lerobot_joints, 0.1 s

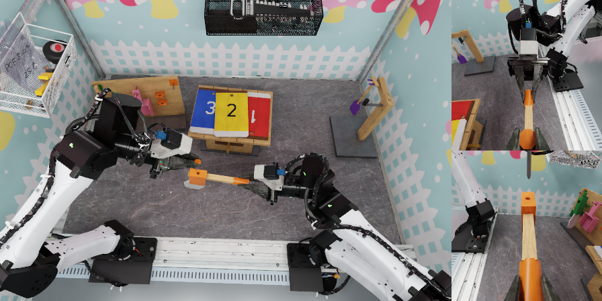R joints 35 41 24 6 -49 -17, 141 -54 251, 11 99 -13, 99 -9 14, 18. L joints -32 60 75 -55 53 41, 137 60 367, -3 -92 -38, -99 8 -12, 13. Camera -139 -19 922, 48 2 -87, 4 -100 0
{"right_j1.pos": 34.5, "right_j2.pos": 40.8, "right_j3.pos": 24.1, "right_j4.pos": 6.3, "right_j5.pos": -48.6, "right_j6.pos": -16.6, "right_grip.pos": 19, "left_j1.pos": -32.1, "left_j2.pos": 60.0, "left_j3.pos": 75.5, "left_j4.pos": -54.8, "left_j5.pos": 53.1, "left_j6.pos": 41.3, "left_grip.pos": 14}

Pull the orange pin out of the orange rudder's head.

{"right_j1.pos": 34.5, "right_j2.pos": 40.8, "right_j3.pos": 24.1, "right_j4.pos": 6.3, "right_j5.pos": -48.6, "right_j6.pos": -16.6, "right_grip.pos": 0, "left_j1.pos": -27.6, "left_j2.pos": 64.4, "left_j3.pos": 85.6, "left_j4.pos": -69.2, "left_j5.pos": 48.9, "left_j6.pos": 45.9, "left_grip.pos": 0}
